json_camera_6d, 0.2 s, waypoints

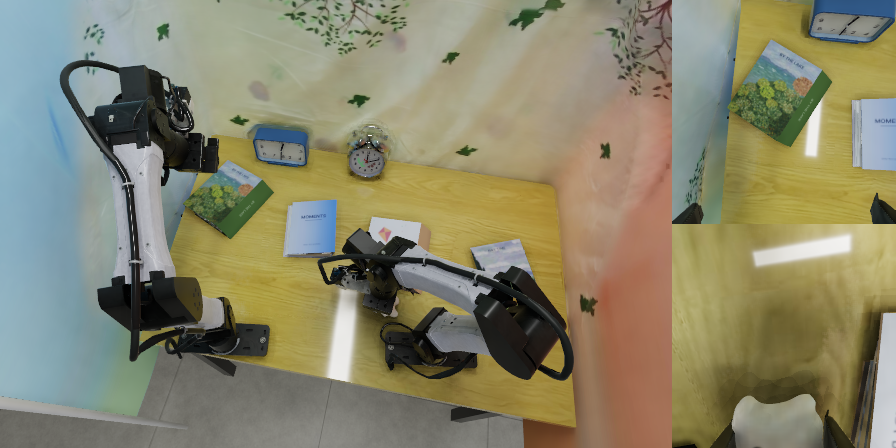R 98 176 955, -2 45 89, 29 -85 44, 44. L -282 -124 796, 2 3 100, 100 4 -2, 92. Camera 952, 0 -48 -88
{"right": {"position": [0.098, 0.176, 0.955], "rotation": [-0.957, -0.266, 0.116, 0.290, -0.850, 0.440], "gripper": 0.044}, "left": {"position": [-0.282, -0.124, 0.796], "rotation": [0.042, -0.999, 0.031, 0.999, 0.042, -0.017], "gripper": 0.092}}

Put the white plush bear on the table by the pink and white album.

{"right": {"position": [0.106, 0.192, 0.965], "rotation": [-0.957, -0.247, 0.151, 0.289, -0.839, 0.461], "gripper": 0.041}, "left": {"position": [-0.281, -0.124, 0.796], "rotation": [0.043, -0.999, 0.031, 0.999, 0.042, -0.017], "gripper": 0.092}}
